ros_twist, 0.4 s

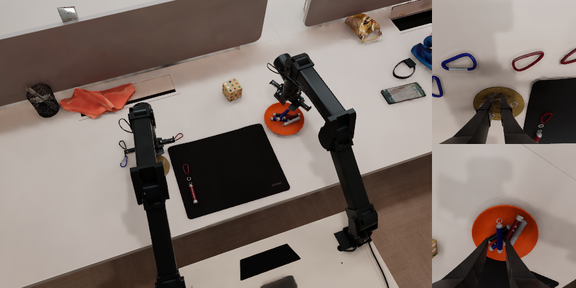R 502 -277 61, 8 -8 -99, -90 -44 -3, 25. L 481 244 16, -1 0 -100, -4 -100 0, 12. Camera -238 265 1246, 49 -17 -86, -33 -94 0

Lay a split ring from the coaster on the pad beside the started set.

right_twist: {linear: {x: 0.006, y: -0.005, z: -0.025}, angular: {x: 0.00, y: 0.00, z: 0.02}}
right_gripper: {position: 0.025}
left_twist: {linear: {x: -0.001, y: -0.006, z: 0.036}, angular: {x: 0.00, y: -0.01, z: 0.00}}
left_gripper: {position: 0.000}
